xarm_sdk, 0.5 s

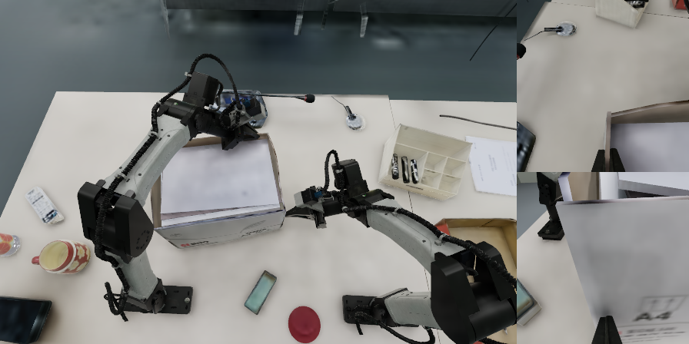R 229 -47 138, -19 93 -33, 98 19 -6, 0. L 427 54 210, 13 -80 -59, -98 -18 3, 4. Camera 58 26 835, 38 2 -92, 5 -100 0
right.set_servo_cartesian([228.9, -46.7, 137.8, -170.3, -70.7, 91.5])
right.set_gripper_position(0)
left.set_servo_cartesian([426.6, 54.5, 209.8, 177.3, -53.6, -77.6])
left.set_gripper_position(36)

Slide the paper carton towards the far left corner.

right.set_servo_cartesian([206.4, -25.8, 145.3, -177.3, -73.3, 102.7])
left.set_servo_cartesian([425.2, 57.7, 217.7, 177.9, -54.2, -78.1])
left.set_gripper_position(0)
